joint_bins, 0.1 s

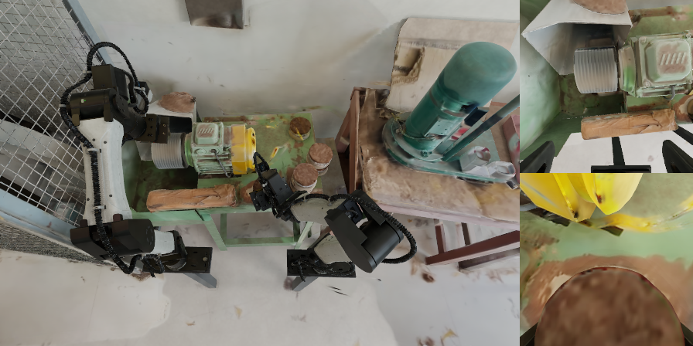R joints 41 77 21 5 8 10, 239 -46 19, 56 30 -77, 48 -88 0, 84. L joints 12 78 97 -85 5 12, 274 268 295, 42 0 -91, -2 -100 -1, 94. Camera -161 -45 896, 47 2 -88, 3 -100 -1

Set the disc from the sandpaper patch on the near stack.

128 128 128 128 128 128 116 128 128 128 128 128 128 255
